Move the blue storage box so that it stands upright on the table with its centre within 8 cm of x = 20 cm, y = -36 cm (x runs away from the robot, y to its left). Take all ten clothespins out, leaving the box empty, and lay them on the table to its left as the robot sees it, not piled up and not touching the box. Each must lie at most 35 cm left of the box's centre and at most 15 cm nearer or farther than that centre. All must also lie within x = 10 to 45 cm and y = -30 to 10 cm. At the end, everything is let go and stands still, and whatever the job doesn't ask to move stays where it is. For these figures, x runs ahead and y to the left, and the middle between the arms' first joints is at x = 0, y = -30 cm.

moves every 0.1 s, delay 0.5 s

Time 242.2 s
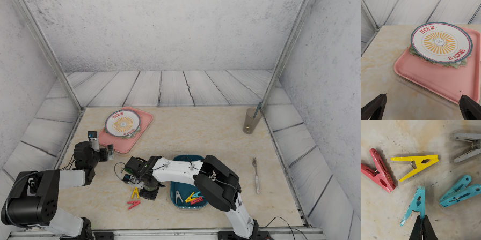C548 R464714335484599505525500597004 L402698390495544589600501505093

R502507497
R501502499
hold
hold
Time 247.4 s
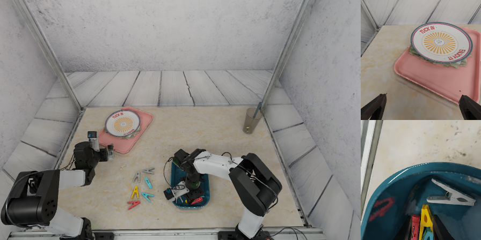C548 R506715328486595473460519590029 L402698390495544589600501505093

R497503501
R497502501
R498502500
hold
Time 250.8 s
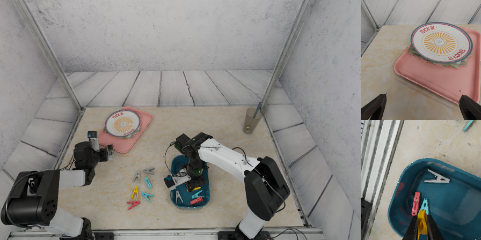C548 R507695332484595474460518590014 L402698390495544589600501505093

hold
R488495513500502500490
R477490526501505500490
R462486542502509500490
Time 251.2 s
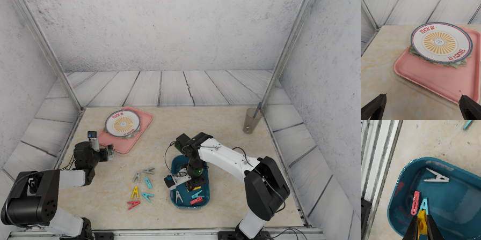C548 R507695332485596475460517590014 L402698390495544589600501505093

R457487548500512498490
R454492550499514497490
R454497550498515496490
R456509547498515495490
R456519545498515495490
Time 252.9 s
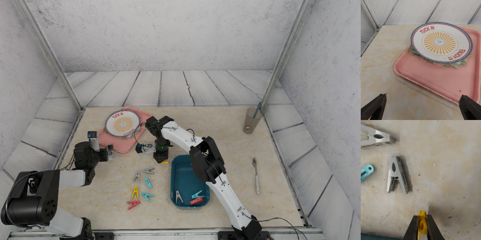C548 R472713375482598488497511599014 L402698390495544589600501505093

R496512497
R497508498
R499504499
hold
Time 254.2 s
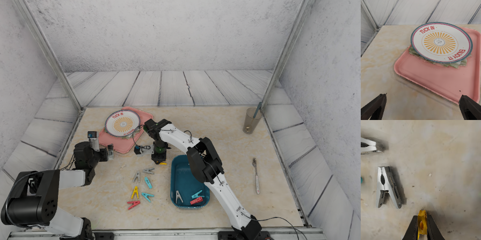C548 R469717375481598490498510599014 L402698390495544589600501505093

R506482500
R510465500
R521445493500496498500
R530427487501493498500
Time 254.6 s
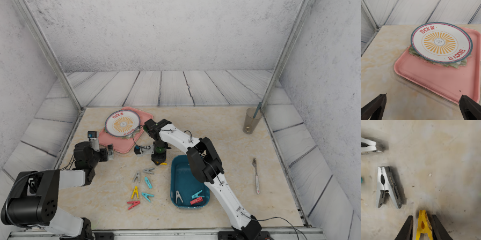C548 R469718375481598490498510599026 L402698390495544589600501505093

R544425474501491497500
R553429462500490496500
R559448451499489495500
R559465446499488494500
R558481445499488494500
R556487447500488495500
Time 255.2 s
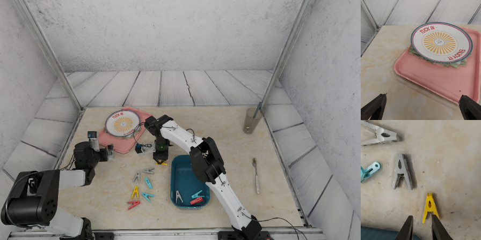C548 R474708372485598487495512599026 L402698390495544589600501505093

R552495448502488496500
R550501450503488497500
R542519456503489497500
R534533463503488497500
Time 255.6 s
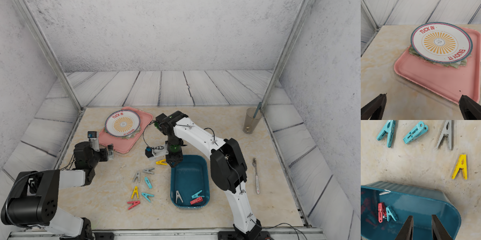C548 R492693356492598483487515598026 L402698390495544589600501505093

R518538480503490498500
R505536495504492500500
R495519507505495502500
R494509508505496503500
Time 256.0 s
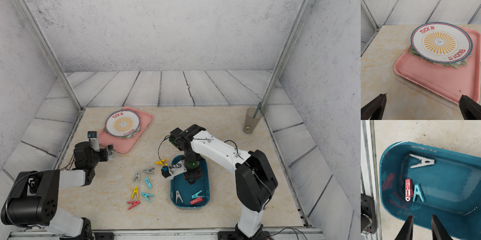C548 R511693337501598480479519596026 L402698390495544589600501505093

R495502505503497502500
R498500502
hold
hold
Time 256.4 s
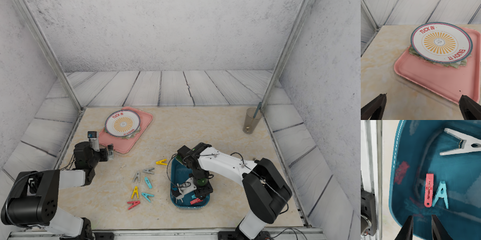C548 R519705328507598480472521594026 L402698390495544589600501505093

hold
R501505497500502500500
R501511495500506500500
R501515495500506500500
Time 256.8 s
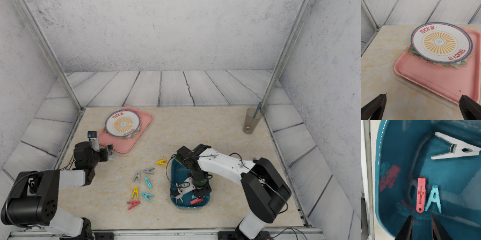C548 R518706330505598483471517594026 L402698390495544589600501505093

R499514497500505500500
R497511500501504501500
R497510501500503501500
R498508500
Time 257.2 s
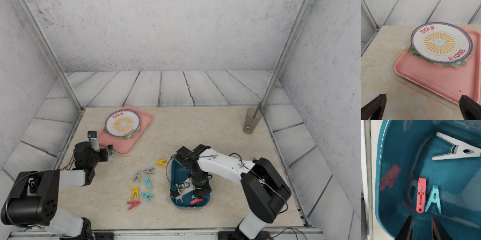C548 R518707330506598483470518594026 L402698390495544589600501505093

R499505500
R499503499
R500502499
R500502499
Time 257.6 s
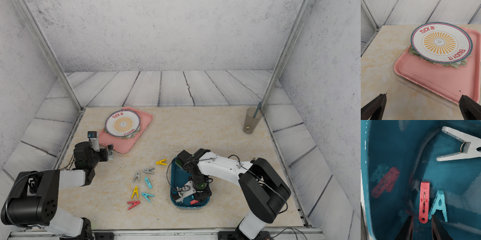C548 R519711328506598483472518594026 L402698390495544589600501505093

R500502499
R500502499
hold
hold
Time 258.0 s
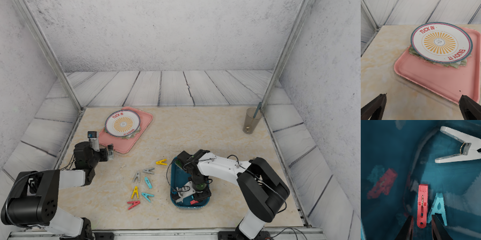C548 R518712329506599484472517594026 L402698390495544589600501505093

hold
hold
hold
R499500499500500501474
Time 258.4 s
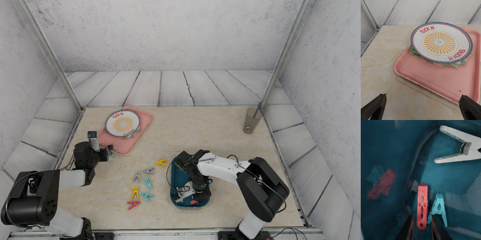C548 R518713329506598483473517595026 L402698390495544589600501505093

R500500499500500500474
R500499500500500500489
R500499500500500500489
R500499500500500500489
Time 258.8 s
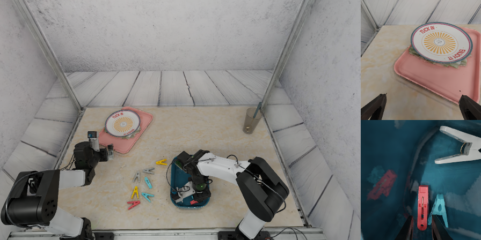C548 R518713328505598483474518595026 L402698390495544589600501505093

R500492501
R499484502
R499468504
R497454507
R498450507
R502452503
R506467498
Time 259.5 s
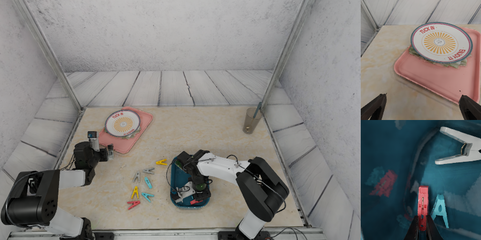C548 R518713328506598482474518595012 L402698390495544589600501505093

R507480496
R507489497
R504490499
R501491502
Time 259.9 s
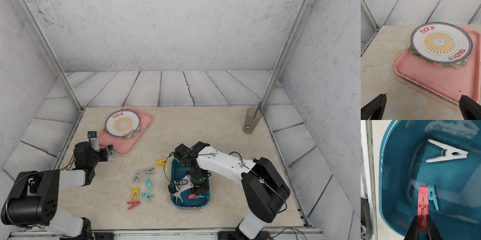C548 R516702331504599484474517595012 L402698390495544589600501505093

R499494503502499502490
R499497502
hold
hold
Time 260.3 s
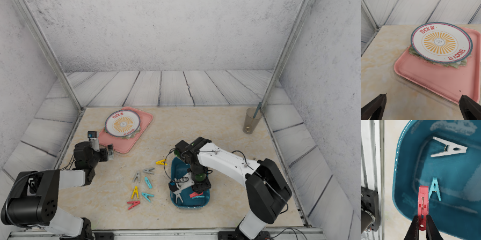C548 R517697330506598481475520595012 L402698390495544589600501505093

hold
hold
hold
hold
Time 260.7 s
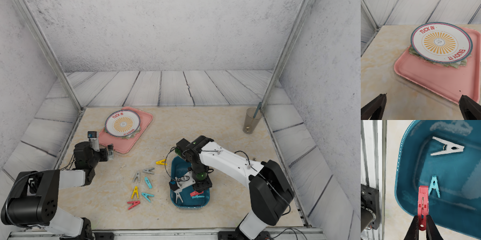C548 R517695330505598482474518595012 L402698390495544589600501505093

R488492509
R476483517
R460476528501500500490
R453477530
R449484528498501496490
R449489528497501495490
R451505527497502495490
R452519527497502495490
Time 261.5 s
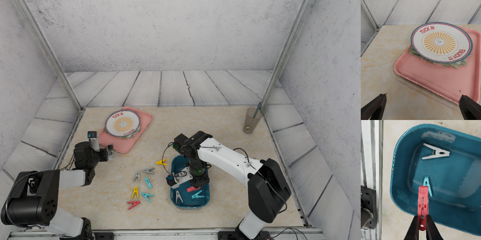C548 R512690335502599486473514595012 L402698390495544589600501505093

R462542520496502494490
R467557516497501494490
R479570509497501495490
R482575509
